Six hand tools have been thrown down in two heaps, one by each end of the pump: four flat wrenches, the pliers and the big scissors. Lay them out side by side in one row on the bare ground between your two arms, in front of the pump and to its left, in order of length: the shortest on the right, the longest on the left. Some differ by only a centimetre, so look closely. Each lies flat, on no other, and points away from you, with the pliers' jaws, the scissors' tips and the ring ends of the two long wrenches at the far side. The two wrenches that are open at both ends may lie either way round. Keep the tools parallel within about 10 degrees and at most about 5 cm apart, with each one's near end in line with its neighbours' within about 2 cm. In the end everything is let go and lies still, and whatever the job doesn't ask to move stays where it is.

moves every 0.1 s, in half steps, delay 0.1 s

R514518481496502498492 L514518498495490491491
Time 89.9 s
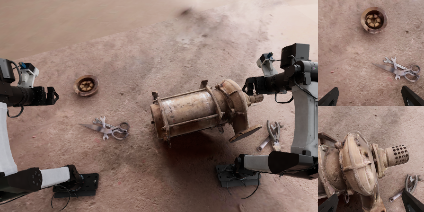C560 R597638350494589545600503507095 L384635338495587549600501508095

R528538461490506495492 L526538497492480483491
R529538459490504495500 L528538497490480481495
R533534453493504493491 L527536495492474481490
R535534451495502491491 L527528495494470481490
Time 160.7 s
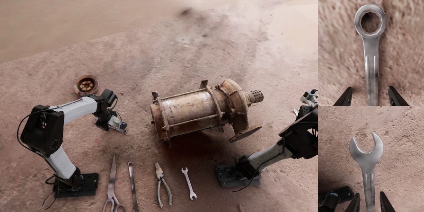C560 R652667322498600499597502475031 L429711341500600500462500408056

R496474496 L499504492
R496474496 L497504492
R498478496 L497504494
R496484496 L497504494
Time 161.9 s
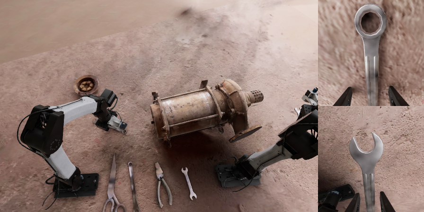C560 R651664322499600500597501475031 L429711341500600500462500408056

L497504494
R481480504502496498490 L497504492498500502460
R461458504505494494490 L497504494498500502460
R457452504505494494490 L497504490496500502461
R439456504507494495490 L495504491496500502471
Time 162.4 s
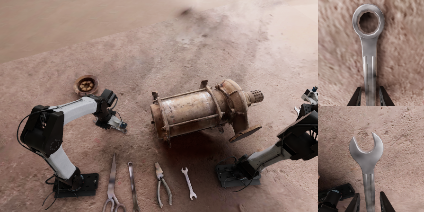C560 R648659322502600502598498479031 L430711341501600501462501408029

R425470504504496496490 L497504492496500502471
R413482505504498498490 L497504492496500502471
R429494503 L497504492
R432500501502502502490 L497492492
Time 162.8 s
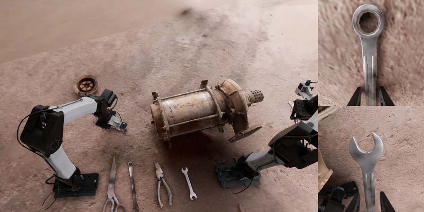C560 R636653323507600507599494484031 L430711341501600501462501408029

R427506504504502502490 L497482492
R413508507504500502490 L497472492
R435504505506502501490 L497470492
R437502505506504503490 L498448496
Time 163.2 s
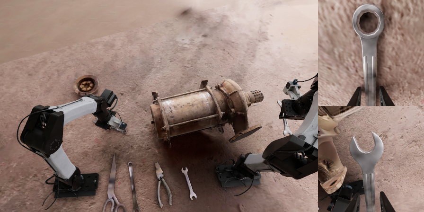C560 R623651324508599511599493489031 L429711339499600497462497408029

R431508505506504505490 L503428506
R417510507505502507490 L508406519510500497490
R435510503506504505490 L513408532517500494490
R436506499505506507490 L513400534519500494490
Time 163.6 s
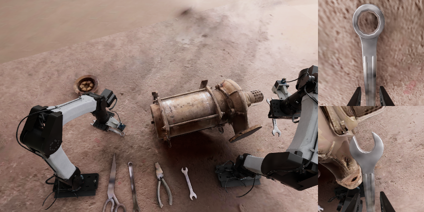C560 R612650324507598516600494492031 L428706336497600492462491408029

R430508499505506509490 L509396529517500494490
R413510501507502511490 L509386527515500496490
R434510497503506510490 L509400525517500494490
R436510493503508512490 L508422523515500496490
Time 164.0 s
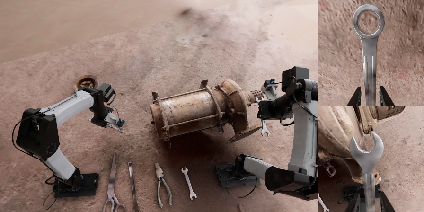C560 R599649324504597522600496497031 L428696338498600493462492408029

R430510495501508514490 L506446517515500496490
R414512491500504516490 L506454521515500496490
R434512493499506514490 L509456525517500494490
R437512487497510514490 L509456529519500494490
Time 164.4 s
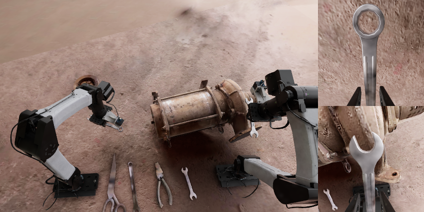C560 R588648322498597525600502501031 L428694336497600491462490408029

R431514483494508515490 L511458529519500494490
R414514479492504517490 L509462527517500494490
R437514483493508513490 L506472519513500495490
R440514480489510511490 L503488510506500499490
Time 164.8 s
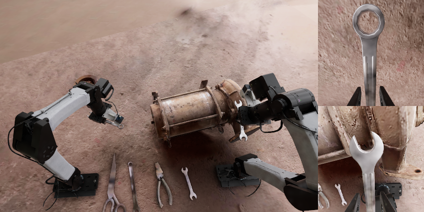C560 R577648319491596525600508504031 L429690339499600497462497408029

R434516473487510511490
R421518465485504510490
R442518474485508506490
R445524472483510504490
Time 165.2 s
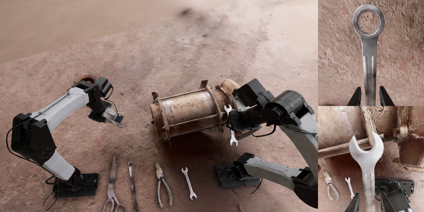C560 R566648312483596521598515508031 L429689340500600499462499408029

R439526467482510502490
R424530456480504500490
R441526470484508500490
R443528470486510499490
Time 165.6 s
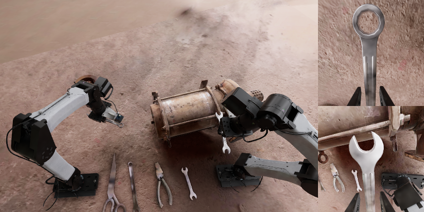C560 R557650305482598513598516511031 L429689340500600499462499408029

R437530465486510499490
R427532452486504499490
R443528470490508499490
R443532468490510497490
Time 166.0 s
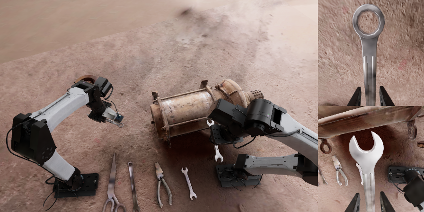C560 R549653298483598507598516512031 L429689340500600499462499408029

R440534459490508497490
R433538449490504495490
R431544446491504493490
R431546444493506493490
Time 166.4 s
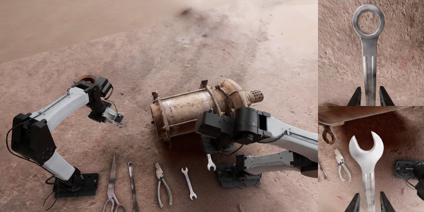C560 R541656290485599502598515513031 L429689340500600499462499407029

R433546445493504493490
R435554445495504491490
R437560447497504492490
R439564447497504492490
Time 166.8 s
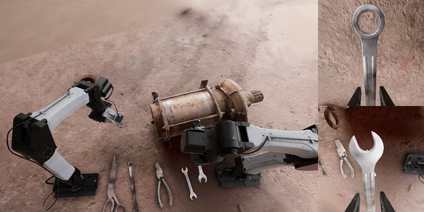C560 R532661281489599500598511516031 L429689340499600499462499407029

R445574452497504492490
R448582456499504492490
R454586459499502492490
R460592464499500492490
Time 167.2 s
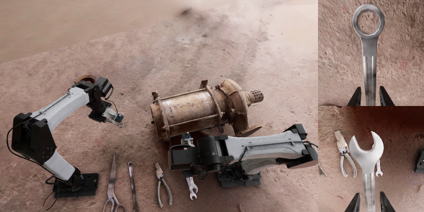C560 R526670274492600499598508517031 L429689340499600499462499407029

R463598470501500494490
R469598475501498494490
R474602479501498494490
R476604483501498494490
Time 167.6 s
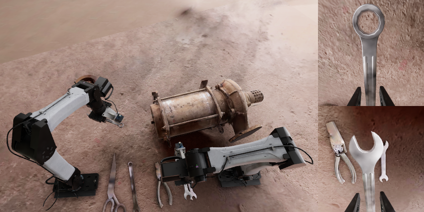C560 R521684270496600499598504520031 L429689340499600499462499407029

R481604486501498494490
R485598488501498494490
R491586491
R493574493500498498490
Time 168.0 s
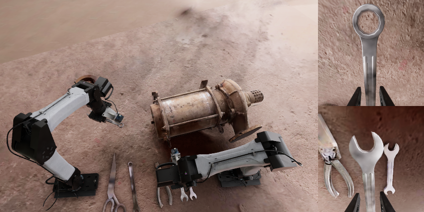C560 R519696268499600499598501521031 L429689340499600499462499407029

R496564496
R498554496
R502550496
R506546497501498494490
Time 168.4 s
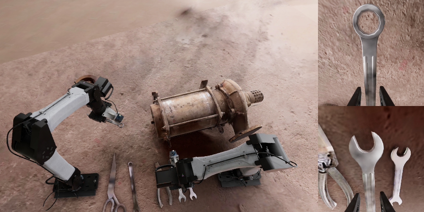C560 R518702268497600499598503521031 L429689340499600499462499407029

R508546497501498492490
R510546497501498492490
R512546497501498492490
R514546498501498492490
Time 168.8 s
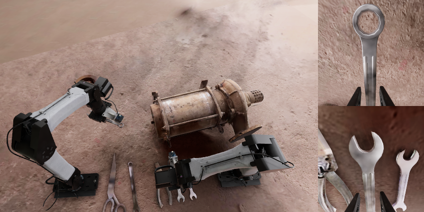C560 R517705268497600499598503521031 L429689340499600499462499407029

R514540498501498492490
R512534497501498492490
R512528497501498492490
R514528498501498492490
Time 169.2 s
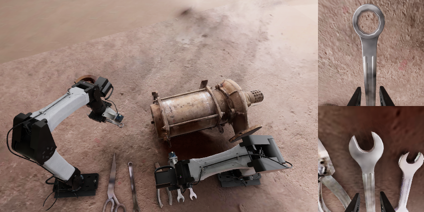C560 R517706268497600499598504521031 L429689340499600499462499407029

R516528498501498492490
R516528498501498492490
R514522499501498492490
R508512499
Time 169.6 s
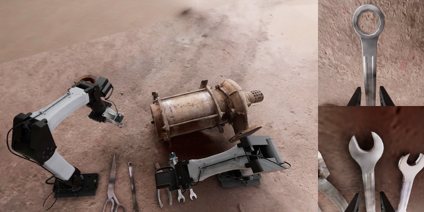C560 R519709268500600499598501522031 L429689340499600499462499407029

R502504500
hold
hold
hold
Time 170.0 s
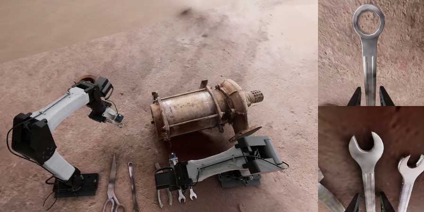C560 R519710268500600499597500522031 L429689340499600499462499407029

hold
R502500500500500500520 L514500479500484500490
R502500500500500500520 L529500459500468500490
R500500500500500500518 L541500438500454500490
L542496426500446500490
R500480500 L540492428502440498490
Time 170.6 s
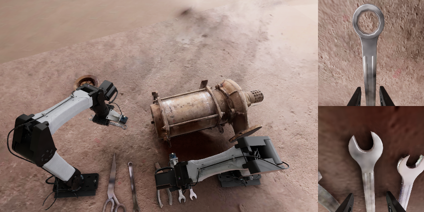C560 R519710268500600499597500522049 L435690333499600497477497403029

R500462500 L538492430504438498490
R498434500500500502505 L535496433502440498490
R494406499499500506505 L531496439502444498490
R492394499499500508500 L525496450502450498490
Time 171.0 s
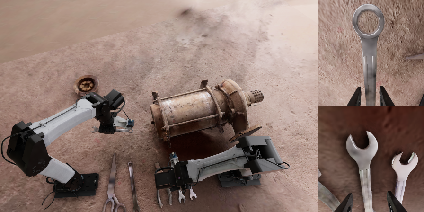C560 R519705268501600499597499522054 L442689323499600498502498400029

R500392500499500508508 L521498454502454498490
R508396503500500504508 L521498456502456498490
R513396505500500504505 L521498454502458498490
R512416503 L514498463502466498490
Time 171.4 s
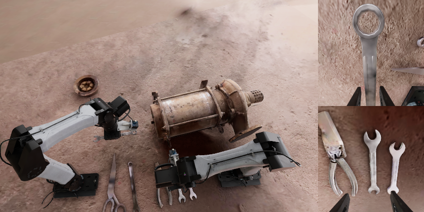C560 R517690268496600498597504522062 L446689317498600498522499402029

R515416510500500504509 L514496463502466498490
R518412516500500504509 L516498461502466498490
R518400520499502506505 L521498454500464498490
R514414518499502506500 L512498463500470498490
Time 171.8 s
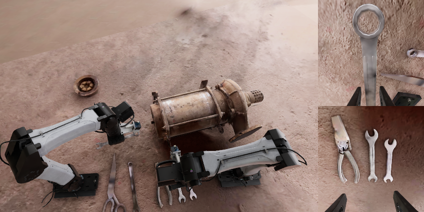C560 R518679268494600498597506523070 L450689312498600499535499406029

R521416528501502506508 L512498463500468498490
R528420537502500504508 L512498461502466498490
R531410546501500506505 L519498454502464498490
R524422535501500508500 L512498463502470498490
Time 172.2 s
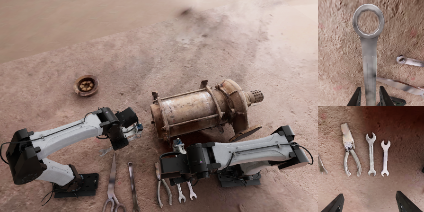C560 R520668273491600498597509522078 L454689306499600499548500412029

R532428542503500508508 L512498465502466498490
R539436550503498506508 L514498461502464498490
R542432563505500507505 L519498454502462498490
R545432571507498511508 L521498452500460498490
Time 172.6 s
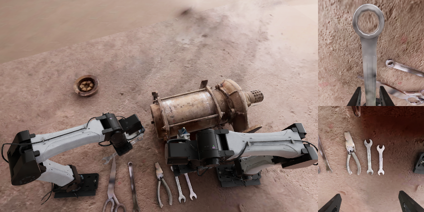C560 R524659280488599499597512521086 L458689301498600499560500420029

R547438571507496511508 L521498454500456498490
R549448572509496509500 L521498456500456498490
R549456572509496507500 L525498456502456498490
R549462572511494507500 L527498457502456498490
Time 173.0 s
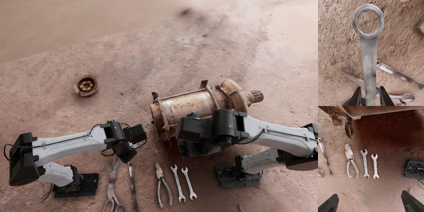C560 R531652292485599502597514520093 L461689293499600498574500433029

R548464574513494509500 L528498461502456498490
R553464572515492510500 L532498463502454498490
R555466570515492508500 L534498463502454498490
R555468566515492506500 L532500461502456498490
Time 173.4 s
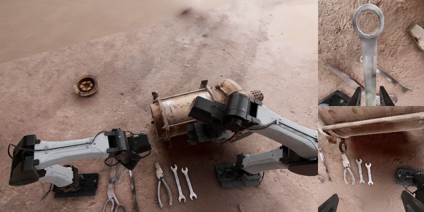C560 R539649304483598507597516519093 L466689286499600498585500448029

R558470564518492504500 L532500461502456498490
R560470563520492504500 L530500461502456500490
R560470561520492504500 L530498461502456500490
R566470559520492502500 L530502461502456500490
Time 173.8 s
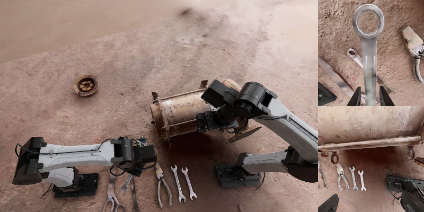C560 R549647314483598512597515519093 L471689279499600499594501465029

R568472558520492498500 L528504461502456500490
R567474555521490496500 L526506461502456500490
R567472553521490494500 L526516463502456500490
R571472554519490494500 L524522466502456498490
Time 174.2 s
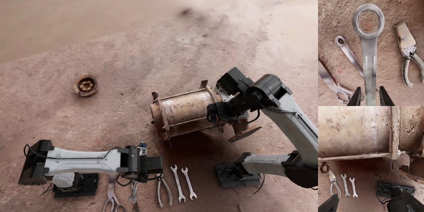C560 R560646323485597518597511519093 L476690272498600499599501483029

R571472552519492492500 L523528470502458498490
R571474552517492490500 L519536476502458498490
R569476552513490487500 L516544482500458500490
R567478551511492487500 L510548485500460500490
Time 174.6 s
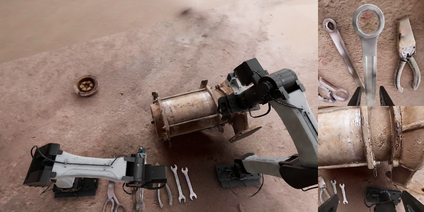C560 R571643331489597523598506519093 L480694268500600499600500503029

R546484539509492491500 L499542492502470502490
R524486521509492495500 L493546493502476502490
R509486511508494497500 L492548495502480502490
R505486509508496499500 L490552497502482502490
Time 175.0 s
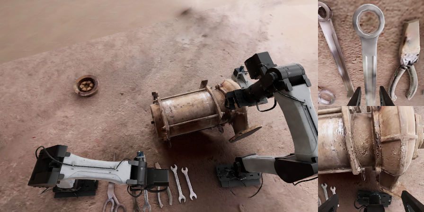C560 R577643335492597524598502522093 L481700267500600498599500517029

R503486508508498499500 L490550499502484504490
R503484508508500499500 L492534499502490502490
R503486508508502501500 L492528499502494502490
R503486508506502501500 L488526499
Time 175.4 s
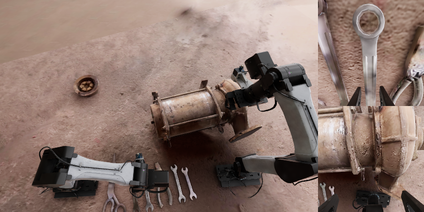C560 R577642335492597525597502523093 L482705267501600498597500523029

R503492506 L484530498
R502494504 L482534498
L484534498
L484532498
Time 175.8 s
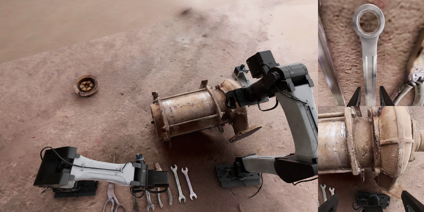C560 R577641336492596527597501523093 L482708266501600498597499524029

L484524500
L484518500
L482514498
L482512498501502506490
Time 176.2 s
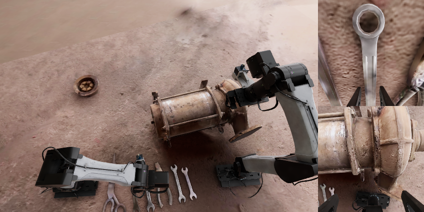C560 R577641336492596527597501523093 L482709266502600498597499524029

L480512500501502506490
L480514500501502506490
L482512500501502506490
L490506499
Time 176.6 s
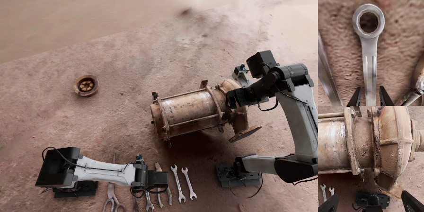C560 R577641336492596527597501523093 L480710266499600499597501524029

hold
hold
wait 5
L498500502502500500520
L498500502502500500520
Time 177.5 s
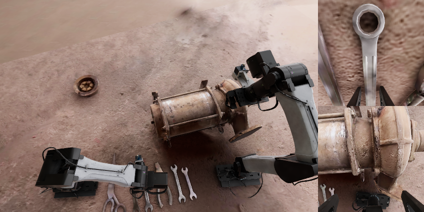C560 R577641336492596527597501523093 L480711266499600499597501523030

L498500502500500500518
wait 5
L500482500
L500464500
L500426500500500500519
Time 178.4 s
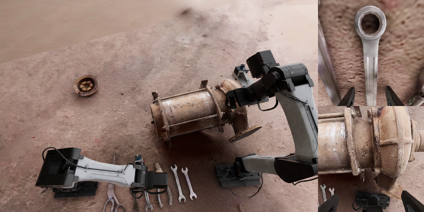C560 R577641336492596527597501523093 L479711266498600499597502523047

L506388499500500498519
L512356499501500494538
L504346500500500496529
L488352501500500502516
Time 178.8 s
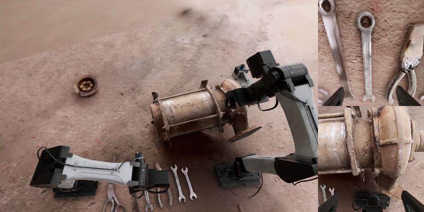C560 R577641336492596527597501523093 L483694266501600499597499523093

L480358500
L476400499499500506500
L474440501
L474476501499500506500
